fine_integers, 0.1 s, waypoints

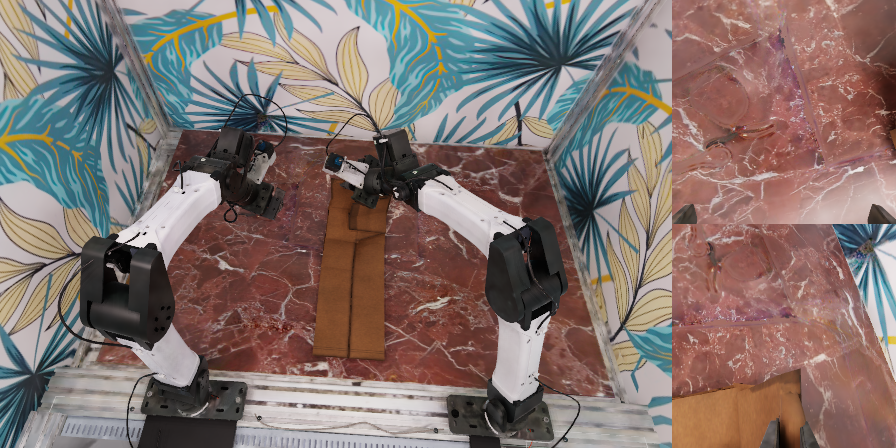R 455 24 163, 45 61 -65, 89 -25 39, 11. L 401 217 152, 45 -17 -88, -35 -94 1, 93. Camera -126 31 884, 54 1 -84, 5 -100 2
45492,2428,16270,-20182,-18120,-12258,1139,40114,21683,15246,29104,-5185,7412,9347

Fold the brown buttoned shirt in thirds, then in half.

40445,3155,19270,-18987,-18736,-14408,0,40027,21725,15216,29056,-5004,7394,9380
